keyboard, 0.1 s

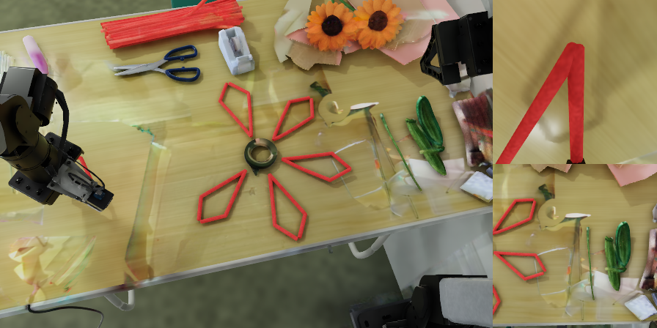R 286 394 358, -9 88 46, 98 -1 22, 92. L -291 659 294, 0 100 9, -46 8 -88, 2. Camera 703, 3 89 46, 100 -3 0

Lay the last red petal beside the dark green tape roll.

L> f1 x2
